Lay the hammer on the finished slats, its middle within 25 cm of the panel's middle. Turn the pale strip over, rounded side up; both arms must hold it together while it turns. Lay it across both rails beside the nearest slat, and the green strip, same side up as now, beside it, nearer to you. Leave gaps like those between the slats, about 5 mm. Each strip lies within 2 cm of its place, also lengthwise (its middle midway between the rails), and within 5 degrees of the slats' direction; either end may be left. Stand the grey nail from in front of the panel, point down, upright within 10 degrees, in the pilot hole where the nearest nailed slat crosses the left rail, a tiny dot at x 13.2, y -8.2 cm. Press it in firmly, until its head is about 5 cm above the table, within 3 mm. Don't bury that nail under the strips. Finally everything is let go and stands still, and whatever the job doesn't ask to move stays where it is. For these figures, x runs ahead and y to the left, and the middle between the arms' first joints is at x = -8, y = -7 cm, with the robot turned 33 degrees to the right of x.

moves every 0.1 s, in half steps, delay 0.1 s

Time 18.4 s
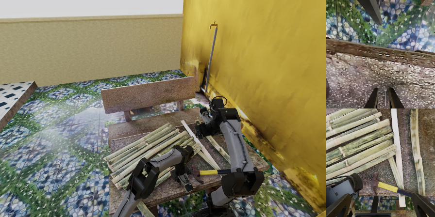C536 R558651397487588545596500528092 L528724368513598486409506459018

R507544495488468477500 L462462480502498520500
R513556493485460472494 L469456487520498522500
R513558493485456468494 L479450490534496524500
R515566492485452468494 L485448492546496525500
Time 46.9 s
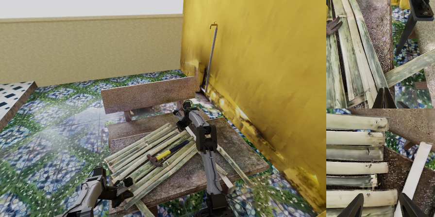C536 R537705471478589541576489564055 L463704342573564522530499405003

R550520576514538522500 L502504502
R530514561512528517500 L502504502
R526510557512524515500 L504508504
R525510553513522513500 L505512507
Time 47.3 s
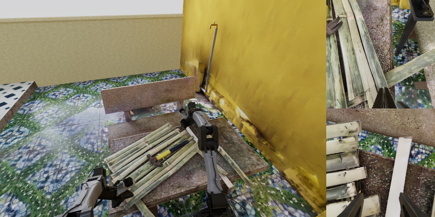C536 R544708478479586547586494550055 L463704342573564522530499405003

R529512549511522513500 L505514507
R531514548511520511500 L505518509
R531514546511518509500 L505520507
R528514543511516509500 L508522505
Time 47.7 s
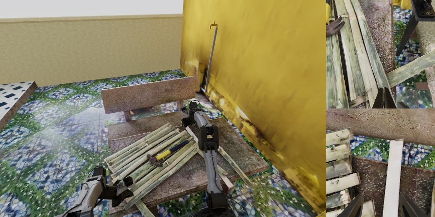C536 R547708481479584550590497544055 L463704343573564524531499405003

R526514541511516509500 L508524503
R520512538509514507500 L508524501
R520512536509512507500 L506524501
R522514537509512507500 L506524501
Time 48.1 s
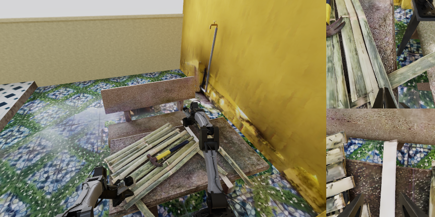C536 R549708483479583552592498540055 L463705344573564524531500405003

R521514532507512507500 L506522501
R519514532508510505500 L506520499
R517512530508508505500 L506520499
R513512526508508505500 L506520497
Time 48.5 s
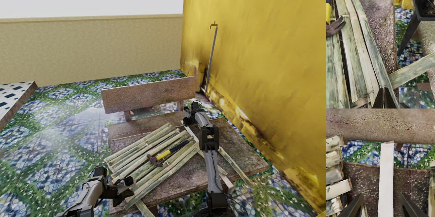C536 R550709484479582553593499538055 L463705344573564524531500405003

R513512526508506503500 L506520497
R513514526508506503500 L506520497
R514514524508506503500 L506518497
R514514524508506503500 L506518497
R514514524506506503500 L504514496
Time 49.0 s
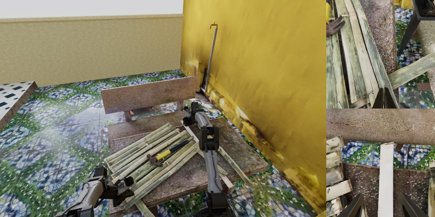C536 R549708485479582553593499538055 L464706344573564524531500405003

R514516522506506503500 L504512498
R514516522506506503500 L504512498
R514516520506506503500 L504512498
R514516520506506503500 L502512498
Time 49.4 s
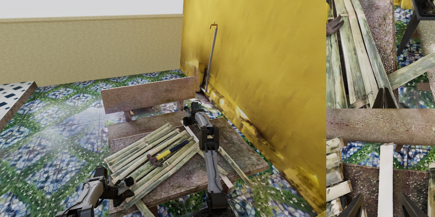C536 R549708485479582554593499538055 L464706344573564523531500405003

R514516520506506503500 L502512498
R514516520506506503500 L502512498
R514516520504506502500 L502512498
R514518518504506502500 L502512498
R509518511 L502510498
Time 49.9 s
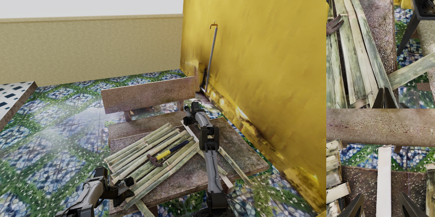C536 R550708486479581555593499537055 L464707344573564523531499405003

R505512511 L502506500
R503510508
R503510506
R503512506
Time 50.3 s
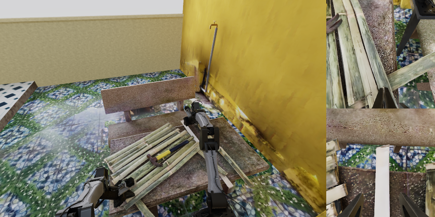C536 R551709487480580556593499536055 L464707344573564523530499405003

R503512506
R503512506
R503512506
R503512506
R503512506
R504512504
R502512502
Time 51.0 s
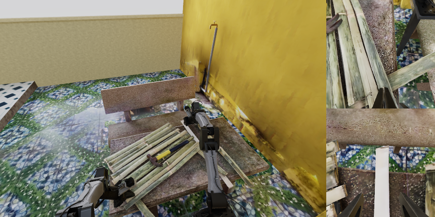C536 R551709487480580556594499535055 L464708344573564523531499405003

R502508500
R500504500
R500504500
R500506500
R500506500
R500504500
R502504500
R502504500
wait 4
L500504498
L500508498
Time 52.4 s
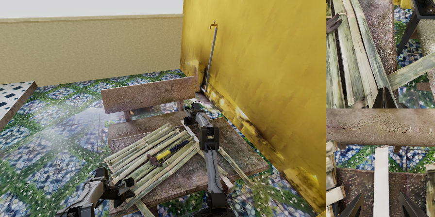C536 R551710488480580556594499535055 L464708344573564523530499405003

L500512500
R500508500 L500512502
R500516500 L500512504
R500534500 L499512506
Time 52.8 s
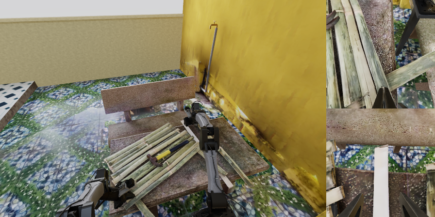C536 R551711488480580556594499535055 L464709343573564522530498405003

R500544500500502500500 L499512506
R500532502 L498510504
R502526504 L498510502
R501520508 L498510502
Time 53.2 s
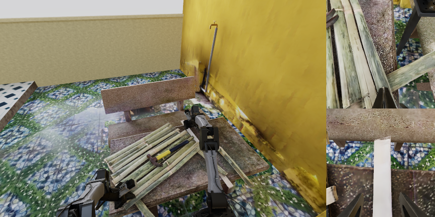C536 R551717487480581555594500535055 L465711343573564522530498405003

R501518506 L498510502
R502520504 L498510502
R502520502 L498510502
R502522502 L498512502
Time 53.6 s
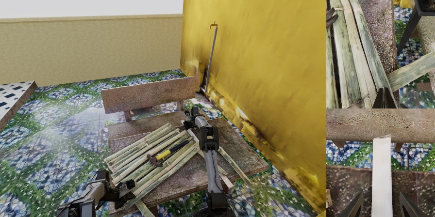C536 R551720487480580556594500534055 L465712343574564522530499405003

R502520500 L498514500
R502522500 L498516500
R500526496 L498516498
R501524494 L498516498
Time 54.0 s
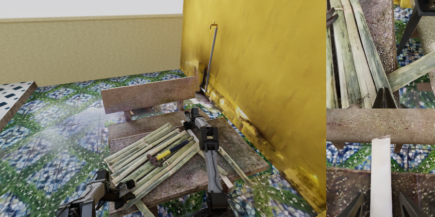C536 R551721488480579558594499534055 L465712343574564522530498405003

R501524492 L498516498
R501522490492500497500 L498516498
R501522490492500497500 L498516498
R501522490492500497500 L498516498
R501522490492500497500 L498516498
R501522490492500497500 L498516498
R501522490492500497500 L498516498
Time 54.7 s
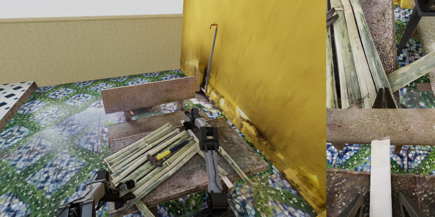C536 R551722489479578559594499534055 L465712343574564523530499405003

R501520488492500497500 L498516498
R501520488492500497500 L498516498
R501518488494500497500 L498516498
R501518488494500497500 L498516498
R501518488492500497500 L498516498
R501518488494500497500 L498516498
R501518488494500497500 L498516498
R501518488494500497500 L498516498
R501518488494500497500 L498516498
R501518488494500497500 L498516498
R501518488494500497500 L498516498
R501518488494500499500 L498516498
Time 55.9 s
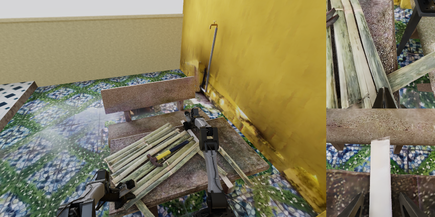C536 R551722489479578559594499534055 L465712343574563523531498405003

R499516488494500499500 L498516498
R499512488494500499500 L498518498
R499512488494500499500 L498518498
R499510488494500499500 L498518498
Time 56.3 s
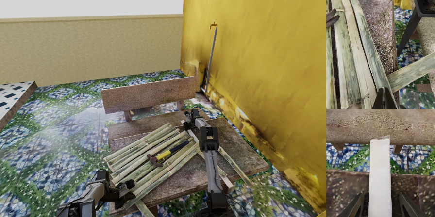C536 R551723489479578559594499534055 L465712344574563523531498405003

R499510488492500499500 L498518498
R499510488494500499500 L498518498
R499508490494500499500 L498518498
R499508490 L498518498
R501508490494500499500 L498518498
R501508490494500499500 L496518498500500504531
R499508490 L496518498500500504531
R499508490 L496516498500500504520
R499508490 L497504506
R499508490 L497500506
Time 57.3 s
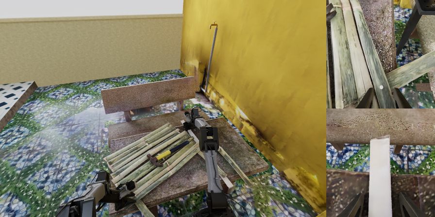C536 R551723489479578559594499534055 L465714343574564522531497405032

R499508490 L498500504
R499508490 L498500504499500508500
R501508490 L498498504499500514500
R501508490494500499460 L498494504495500528500
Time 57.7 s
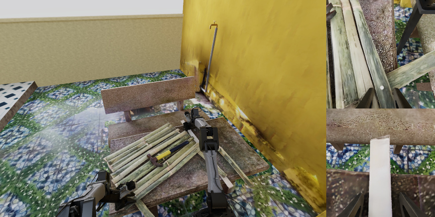C536 R551723489479578559594499534055 L465714343573565521530497405032

R501508490494500499460 L495486508492498537500
R503508492494500497465 L493478513491496545500
R505508492494500497468 L488476517489494551500
R509506493494500497468 L485478512486492553500
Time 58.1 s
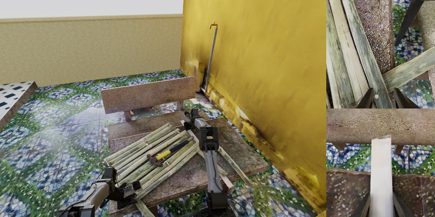C536 R551723489478578558594500534033 L467714342562577516527498404032

R513504495496500498468 L481480508486490555500
R522502498 L477480508486488557500
R530500501 L477480508486488557500
R538500506496498498490 L477480508486488557500
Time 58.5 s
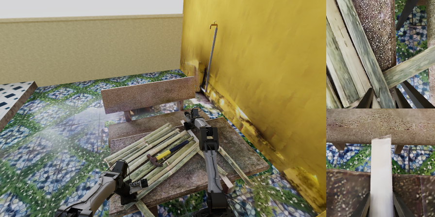C536 R551723489478578558594500535033 L468712343541591510526499403032

R546498507 L475482505484490559500
R550498507 L474482503486490557500
R548498505496500498490 L473482505488490555500
R542498504 L472488503491490543495
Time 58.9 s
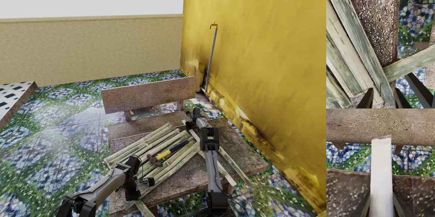C536 R554723490477578558593500536033 L468711343517599502527497404032

R538498504 L474492503496492534495
R532498501 L476492503500492522500
R530498501 L483494506502496516493
R530498501 L487498509503496510493
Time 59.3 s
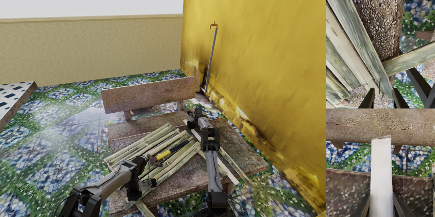C536 R557723491477579557593500537033 L466712343503600498529497404026

R530498501 L489498509503498508500
R530498501 L489500509503498506500
R530498501 L491502509503498506500
R528498501 L491502509503498506500
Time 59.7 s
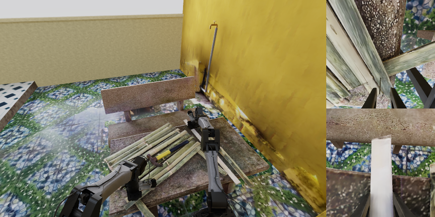C536 R558723492477579557593500538033 L466712343502600498530498405022

R526498501 L491500509503500506500
R524498501 L491500509503500506500
R524498501 L491498509503500506500
R524498501 L491498509504500504500
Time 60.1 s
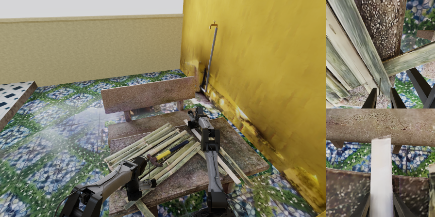C536 R558723492477579557593500538033 L466713343502600498530497405022

R524498501 L493498509504500504500
R524498499 L491498509504500504500
R524498499 L491498509503500506500
R522498498 L491498511503500506500
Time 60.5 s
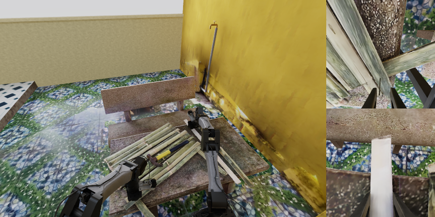C536 R559723492476579557593500538033 L466713343502600497530497405022

R520498500 L491498511503500506500
R518498500 L491498511506500505500
R516498500 L493496511506500505500
R514498499 L493496511506500505500
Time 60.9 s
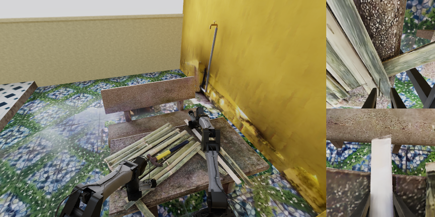C536 R560723492477579557593501537033 L466713342501600497531497405022

R512500499 L491496511506500505500
R512498499 L491496511506500505500
R512498499 L491496511506500505500
R512498499 L491496511506500505500
R512498499 L491496511506500505500
R512498499 L493496509506500505500
R512498499 L497496508
R508498499 L499496506
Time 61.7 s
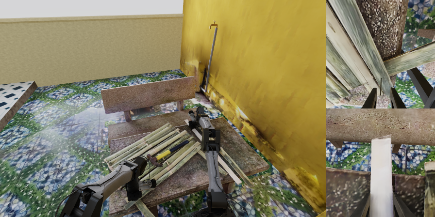C536 R560723492477579557593501537033 L465713343500600498531498405022

R508498499 L499496506
R508498499 L499496506
R508498499 L499496506
R508498499 L502496504
R508498499 L502496504
R508498499 L502496504
R508498499 L502496504
R508498501 L502496504
R508498501 L502496504
R506498501498500498527 L502496504502500498479
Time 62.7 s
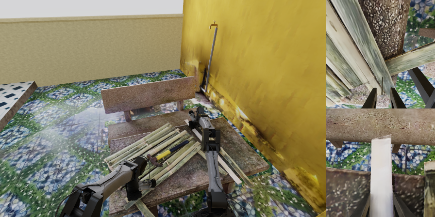C536 R560723492477579556593501537033 L465713343499600498530499405022

R506500501500500498527 L502496504502500498479
R504498500500500500523 L502496504502500498494
R496500504 L502496504
R487498505 L502496502
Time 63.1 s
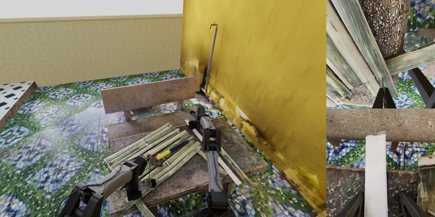C536 R563723491479581555594500535058 L465713343499600499530499405003

R485498504 L502496502
R488488499 L502496502
R491476493 L502496502
R496452477 L502498502
R504426462 L502502502
R501426468504496502500
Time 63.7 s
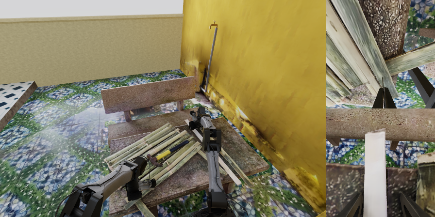C536 R564723489480582554593500536058 L465713343499600499530499405003

R499406470510496505500 L502508504
R495386469517494506500 L500514504
R488386481520492504500 L500514502
R497374486530492505500 L500522500
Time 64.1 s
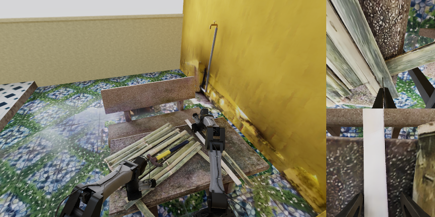C536 R569723479481587546594503533058 L465713343499600499530499405003

R499366486535490508500 L500528500
R503364472539488508500 L500534500
R506352481549488509500 L500542500
R491356509553486510496 L500540500
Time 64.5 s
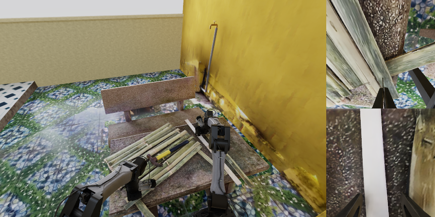C536 R574721467481589542595505531058 L465713343500600499530500405003

R487366509553484510500 L500546500
R482378502555482510500 L500552500
R482390480551480509500 L500552500
R488388479553482510500 L502550502
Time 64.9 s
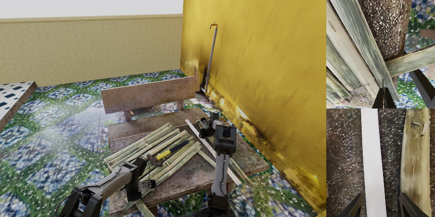C536 R579718457480587546595506531055 L465714343500600501530501405003

R487386493557482508500 L500542498
R482392500558482506500 L500540498
R474394521554480506500 L500540498
R473400527552480505495 L500532500
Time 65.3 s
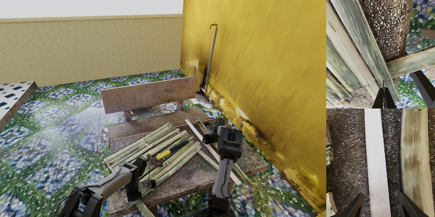C536 R582718446478584549595507531055 L465715344500600501530501405003

R473402527552482503495 L500524500
R474406519550482503500 L500520498
R473402523548482503500 L500516498
R474398533550482503500 L500512498
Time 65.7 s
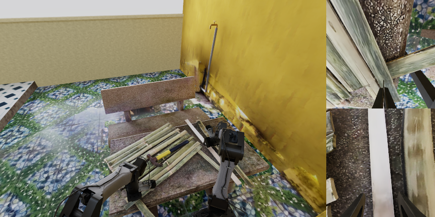C536 R582719441476582552594507532050 L465715344500600501530501405003

R474402533548484503500 L500508498
R473404531546484503500 L500504500
R472404533544484503500 L500502500
R472404535546484503500 L500498502
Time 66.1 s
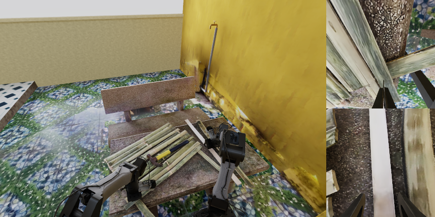C536 R583719439476581554594507532050 L465715344500600501530501405003

R474406533546484501500 L502494502
R474406535544484501500 L502494500
R473402541542484500500 L502494500
R473400547544484501500 L502494500
